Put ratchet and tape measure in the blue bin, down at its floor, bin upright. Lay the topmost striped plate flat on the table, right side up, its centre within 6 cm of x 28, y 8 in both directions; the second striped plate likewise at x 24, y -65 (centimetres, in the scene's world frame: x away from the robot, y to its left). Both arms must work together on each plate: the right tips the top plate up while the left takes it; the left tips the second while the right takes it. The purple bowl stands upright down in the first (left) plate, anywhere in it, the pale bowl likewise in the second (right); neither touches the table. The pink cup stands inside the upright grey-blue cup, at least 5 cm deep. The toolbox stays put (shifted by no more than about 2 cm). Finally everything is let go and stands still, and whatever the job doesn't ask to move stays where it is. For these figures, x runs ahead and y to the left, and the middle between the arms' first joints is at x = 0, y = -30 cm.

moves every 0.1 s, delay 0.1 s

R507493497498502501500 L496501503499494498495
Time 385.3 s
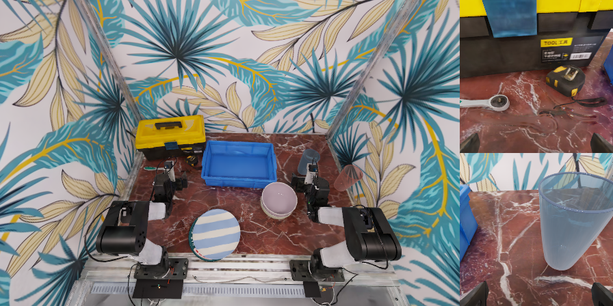C552 R593700375506536593600499494094 L437702377497540592600502502094

R513486495496504501500 L491502505497488496495
R524476492494506502500 L486503508496483495491
R532470492493508502500 L485501511497480494493
R531474492491508503500 L485501509497481495500
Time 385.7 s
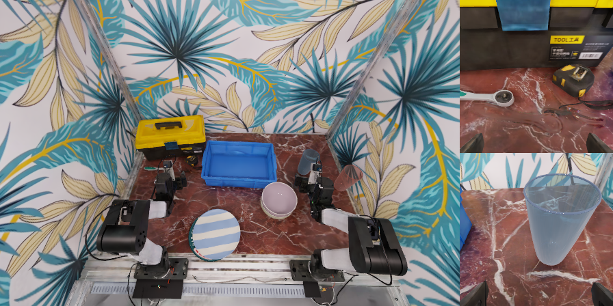C552 R598696373510540591599499490094 L435703378490543590599499511085

R531482490488507503500 L484502507497481495493
R532488487486507504500 L483502506497480495494
R535487486486508504500 L484502507497480495500
R524488489490505503500 L483503508496478494493
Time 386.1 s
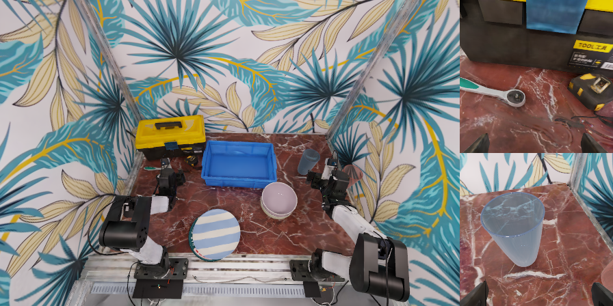C552 R610688370518547586598500479094 L431704380478546586596495528078

R513491492493502502500 L481504508495476494493
R517491492492503502500 L480504507495475494490
R529485491492505503500 L480506504495475494494
R532479493494506502500 L483506501495478495500
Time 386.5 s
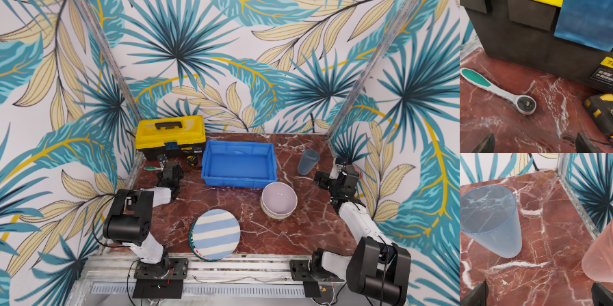C552 R617687367522556580596501473094 L427704384464551578588490546067

R533481493493505502500 L483507500494479495493
R531488491490505503500 L483506500494478496493
R529492491490504503500 L485506500495481497500
R526491492491504503500 L484507499494480497494
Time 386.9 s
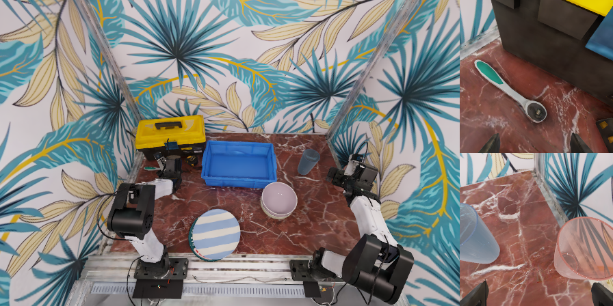C552 R630681364528561574594500465094 L423705386454556569577487562059

R521493492492503503500 L485507498494480496494
R519494494493503503500 L485506498494481497500
R517494495495502502500 L483505497494480497493
R514494496496502502500 L483507495493479497493
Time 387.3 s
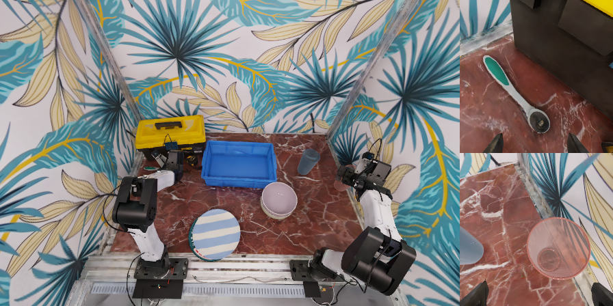C552 R637679362530567568592500460094 L421706389448561559566485574052

R512493497497501501500 L484507496493480498500
R509493498 L483506494493481498494
R507493500498500501500 L482506491493482499494
R506493500 L481505491493483499500
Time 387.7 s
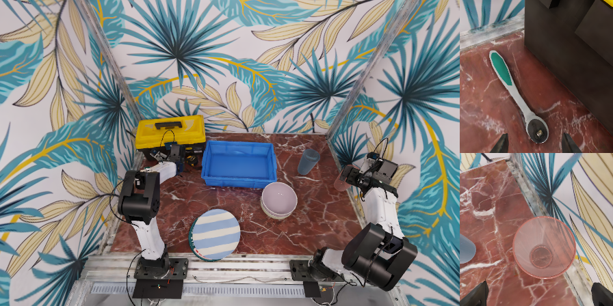C552 R641679360531570565591499458094 L419707392443566549553484583044

R506493501 L483505490493485500500
R504493501 L485505490493487501500
R503494501 L486504490493487501500
R502493502 L487503490494490502500
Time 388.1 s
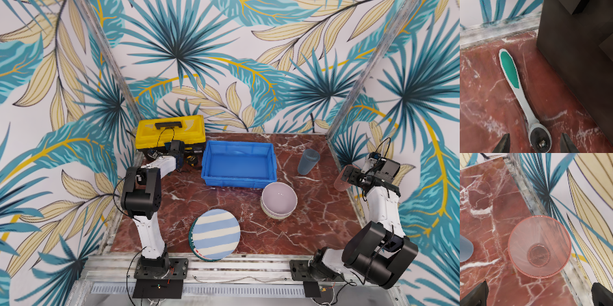C552 R642679360530571564591499458094 L417708392441570540542485589042

R502493503 L488501490495492503500
R502493503 L489501489495495504500
R502493503 L490500491495496504500
R502494502 L491500492496496504500
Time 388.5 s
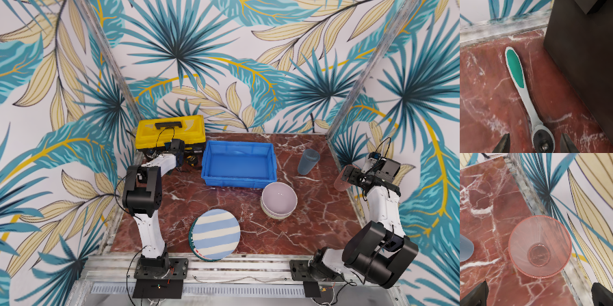C552 R642678360530571564591499458094 L416709392440571536538485591042

R501496501 L491499493496496504500
L492500494497497504500
L494500496498498503500
L497500497
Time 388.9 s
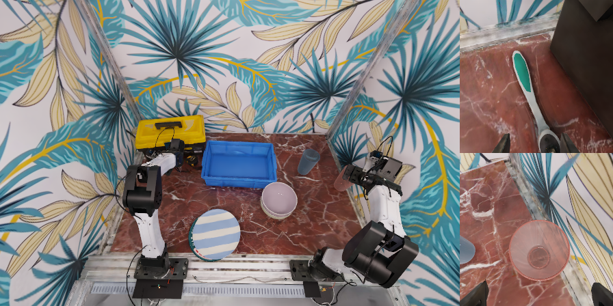C552 R642677361530570564591500458094 L414709390437571533536489593042

hold
hold
hold
hold
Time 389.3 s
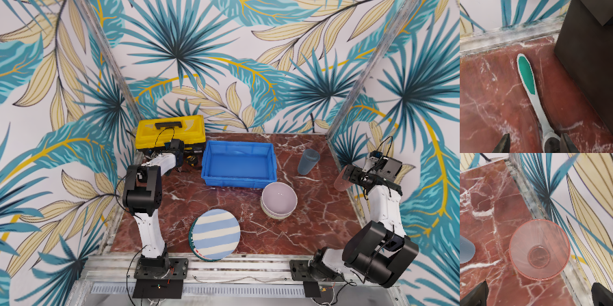C552 R642677361530571564591500458094 L414708390436570532535490593042

R503507506 L496507503
R506514511 L490514506
R510521518 L485519509500499499500
R511520521 L484520510
R510517521503501498500 L488515512
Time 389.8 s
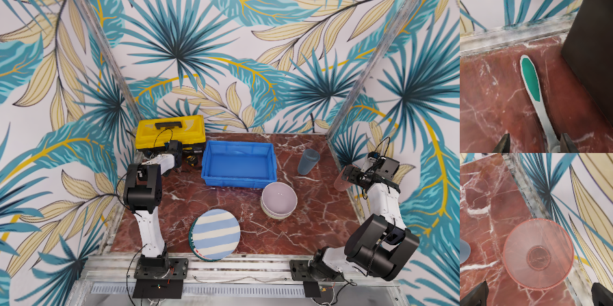C552 R644682363528573562591500458094 L410713390435570529533492594042

R507509516503501497500 L494508513503502499500
R506506514504501497500 L496505514504503499500
R504506513503501497500 L497504514504503498500
R504507512503501498500 L496505512503503498500
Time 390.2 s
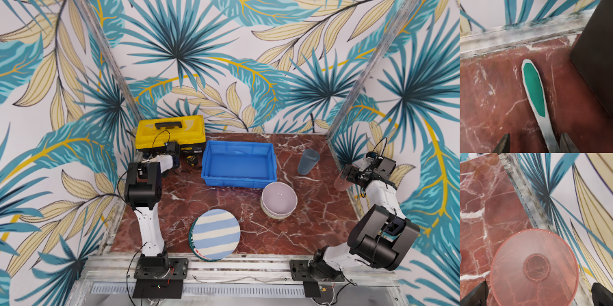C552 R647686367529572563591500458094 L406717391434570528532493595042

R503508511 L497505511502503498500
R503507509 L499505511502503498500
R503506509 L500505511502503497500
R502506509 L499505511503503497500
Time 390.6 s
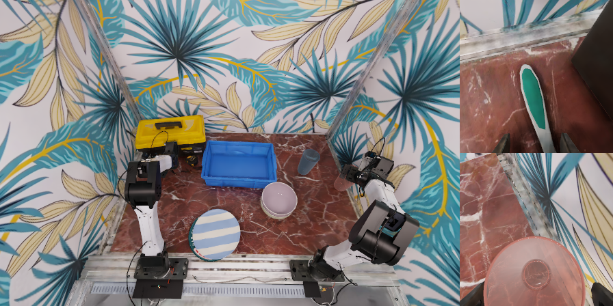C552 R648689369529572563591500458094 L404719392433569527532493595042

R502506509 L499504510503503497500
R501503507 L501503509503503497500
R500501506 L504502509502503497500
R500499505 L505502508502504497500
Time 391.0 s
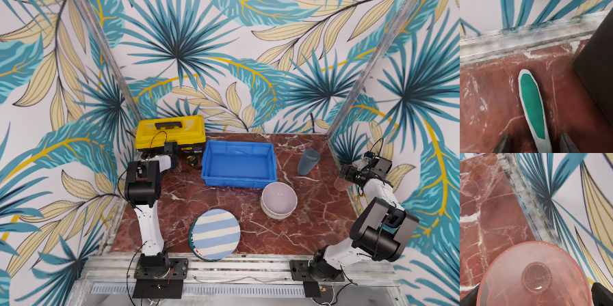C552 R649691371529572563591500458094 L403720393433569528531492595042

R500498504 L505502508502504497500
R500499504 L505502507502503497500
R500499504 L504502505501503497500
R500500503 L503502503
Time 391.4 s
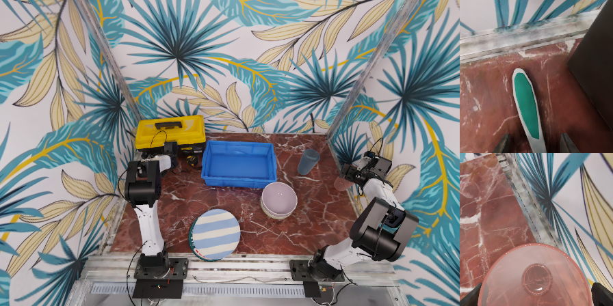C552 R649690371529571564591500458094 L403720394435570530533491594042

L502501502
R500502499500501500460 L501500501500500500460
R499504498499500500460 L500500500500500500460
R498504498499500501460 L500500500500500500481
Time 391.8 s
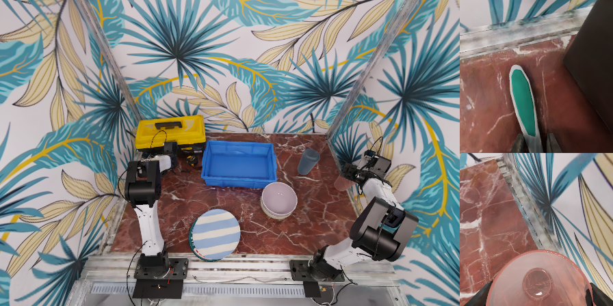C552 R649689372531570565590500457082 L404720395436570531534490593016

R498504498499500501460 L500501498500499500489
R498504498499500501460 L500501498500499500489
R498504498 L500501498500499500489
R498504498
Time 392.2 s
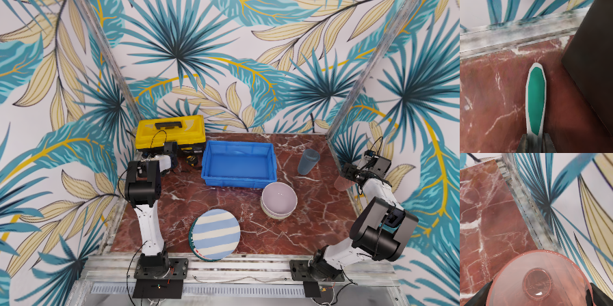C552 R649689372531569565590500457082 L404720395436570531534490593013

R498504498
R498504498
R498504498
R499504498
R499504497
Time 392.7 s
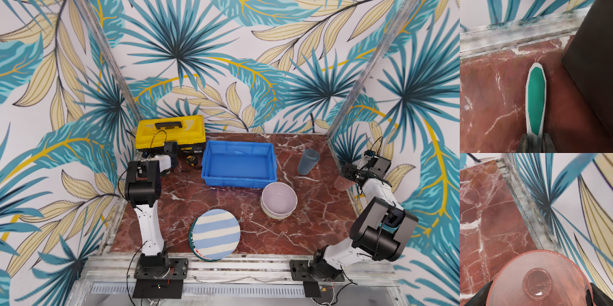C552 R649689373531569565590499457082 L404720395436570531534489593013

R499504497
R499504497
R499503497
R499504497
R499504497
R499493498 L503490496499501501490
R498483498 L506481492
R494464500 L520468486498507501490
R490445503 L533455481497513501490
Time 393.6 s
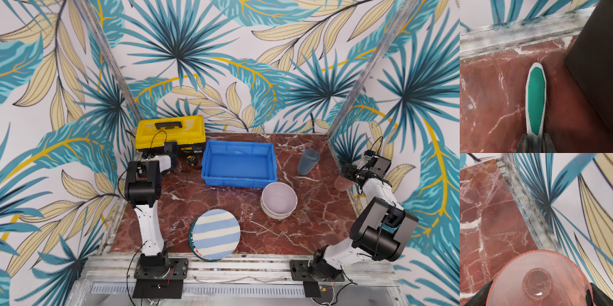C552 R649689372531571564590500457082 L404720393436571530534491594013

R491444506 L543449485499518501490
R495448507505500496490 L545447494501520501490
R498459504505500496490 L541454497502519501490
R500465504505501496490 L539463495500519501490
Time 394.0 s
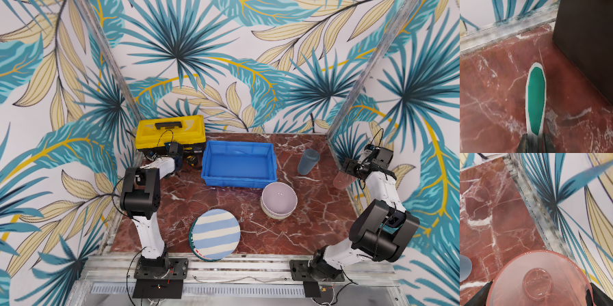C552 R645683372527575560591501458082 L416710387440572536547495588013

R501462508507500495490 L540467494499519501490
R502459511508500495490 L542466495500519501490
R502458511509500494490 L544464498501519501490
R502457512509500494490 L544464498502519501490
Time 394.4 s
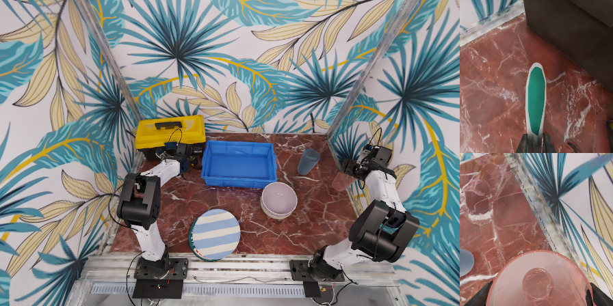C552 R643682372527577558590501457082 L429704384447572544562499578013

R502458511509500494490 L544465498502519501490
R503459511509500494490 L530471500502514500490
R504458511509500494490 L531473502503513500490
R503459510509500495490 L535472504503514500490
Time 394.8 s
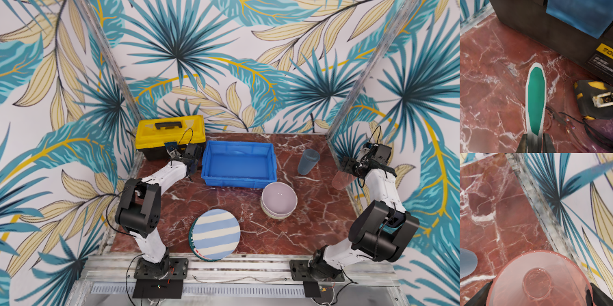C552 R643681372527577558591500457082 L441699383454573551575501567013

R502458511509500495490 L544468506504516500490
R503460510509500495490 L538467508506514499490
R500456512509500494490 L539464514508513498490
R497452513509500494490 L539465517508513498490
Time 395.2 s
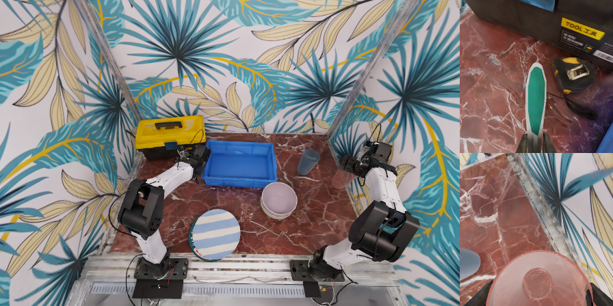C552 R642679373527577558590501457082 L452698381459573554583505556013

R494448515509500494490 L546464520509514499490
R497452513509500495490 L539469518508512499490
R494450513508501495490 L539477518506511499490
R489448514508501496490 L539483520505510499490
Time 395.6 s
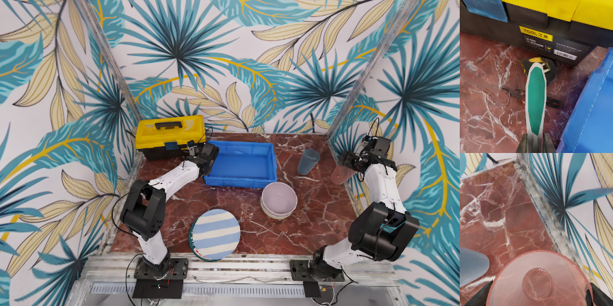C552 R639673375527576559591500458082 L463692384466571562589502546013

R484442517508501496490 L545483524506511499490
R488451515507501496490 L538482519506510498490
R487456514506502497490 L539482520506508497490
R482460515504502498490 L540482524506506496490
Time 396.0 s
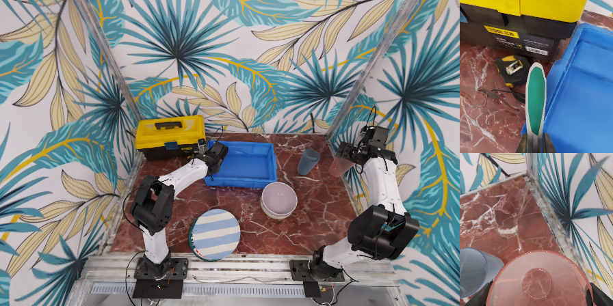C552 R633663379528574561591500459082 L473693388471571564592504538013

R476456519504502498490 L545483529506505495490
R471454521506502497490 L542491527504500493490
R471458520506503497490 L534496525502495492490
R474464517505504498490 L526498523501491491490
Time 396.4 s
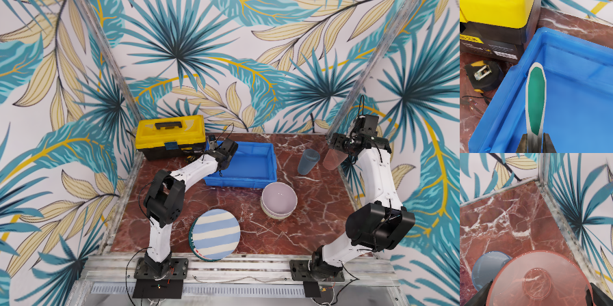C552 R625656384527574561592499460082 L484693394474571566594502534013

R476471517505504498490 L520508520501489490490
R478475516506504498490 L516518516500488490490
R481477514506504498490 L514521513500489491490
R485477514507504498490 L512523510501492492490
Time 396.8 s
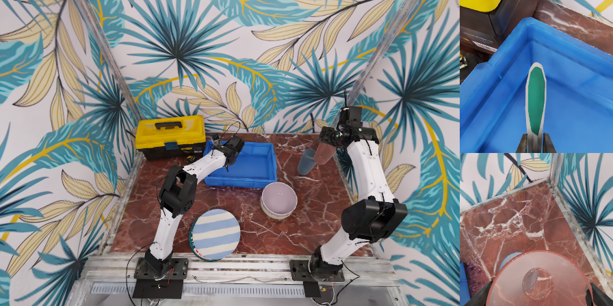C552 R613653390527575560592499461082 L489701401471574561589497546013

R489476513508504498490 L510519508502495493490
R492477511508504498490 L510513508504497494490
R496476510508503498490 L510507509505498494490
R498476510508503498490 L509508508505499495490
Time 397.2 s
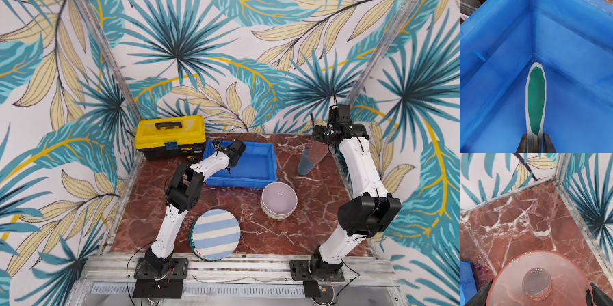C552 R607654393528576559591498459082 L490710401469576557586496551013

R500476509508502498490 L508508507504500496490
R499476508508502498490 L508506507504501496490
R499476508508502498490 L508505507504501496490
R499476508508502498490 L509503507504501496490
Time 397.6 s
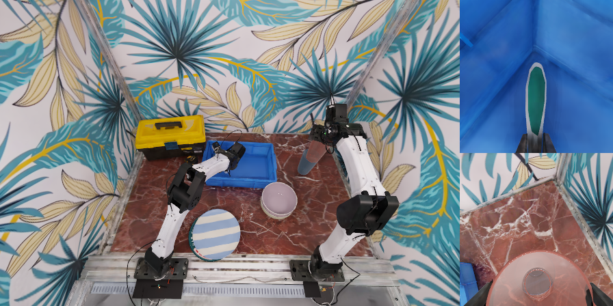C552 R606654394528576559591498459082 L490715401469576557585496552013

R501475508508501498490 L509499508504501496490
R502475507508501498490 L509500508504501496490
R503475507508501498490 L508501507504501496490
R503475507508501498490 L508502506504501497490
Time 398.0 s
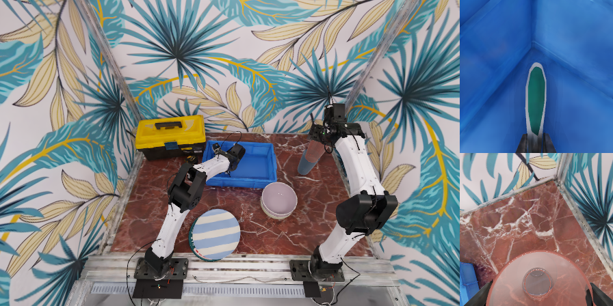C552 R605654394529576559591498458082 L490717402470576557585495552013

R503475507508501498490 L507500506504501497490
R503478505507501498490 L508497507504501497490
R502486504505501499490 L508495507503501497490
R501492503503500499490 L507495506503501497490
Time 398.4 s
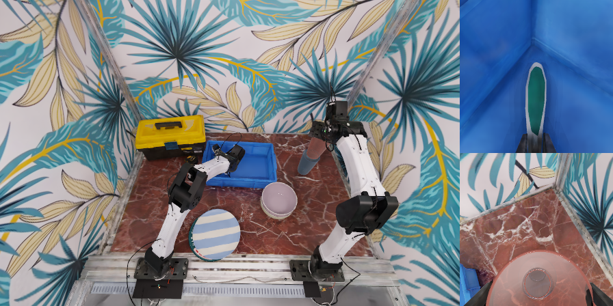C552 R606650395530573562590499457082 L490719402470576558585494552013

R500494502 L507495506503501497520
R500495502 L507495506503501497520
R500496502 L507495505503501497517
R499497501 L505496503
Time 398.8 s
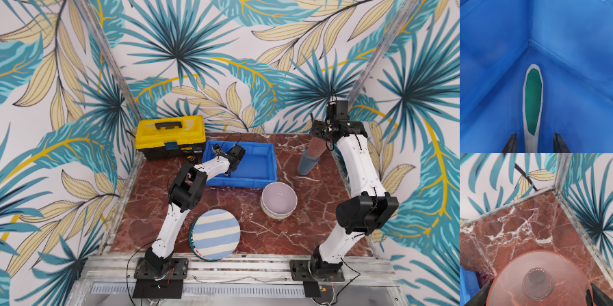C552 R606649395531572563590499457082 L491718403471575559585492552031

R499497500 L504497502
R499498500 L503498500
L502498500
L502498500
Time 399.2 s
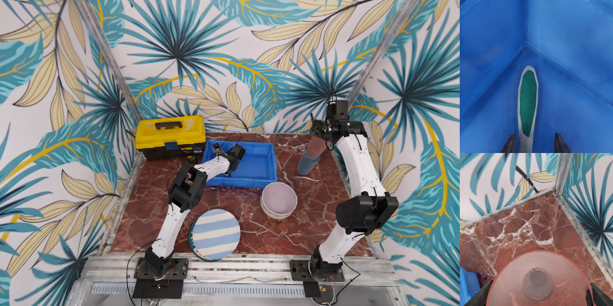C552 R606649396531571563590499457082 L492718403472575560585490551032

L501498500
L501498500
L500498500
L500498500
L500498500
hold
L500498500
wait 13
R500505499 L500489500
R500510500 L500479500
R501516500 L499464499
R501522500 L498451499501501501500
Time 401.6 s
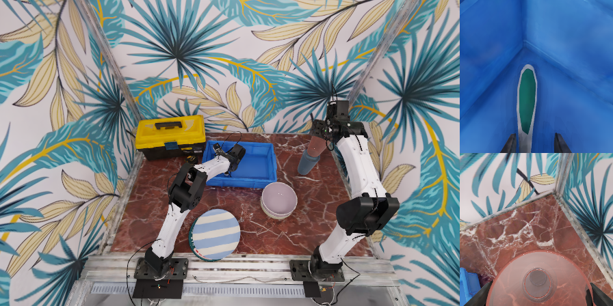C552 R606648396531570565590500457082 L492717403472575560585491551032

R501524501 L496448498
R501524502 L490450494502505504507
R501523502 L484456490501507507507
R501522501 L480461488501509509500
